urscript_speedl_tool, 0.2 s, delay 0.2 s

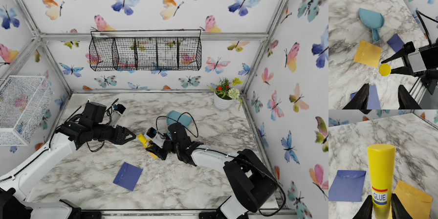R -68 752 405, -82 50 28, 33 2 94, 24. L -142 657 405, 68 66 31, 69 -46 -56, 40. Camera 876, 0 77 64, 100 0 0

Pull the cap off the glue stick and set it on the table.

speedl(in_tool([0.005, 0.000, 0.001, 0.01, 0.02, -0.03]), a=5) # right
rq_move(255) # right
speedl(in_tool([-0.001, -0.002, 0.000, 0.00, 0.00, 0.00]), a=5) # left
rq_move(144) # left
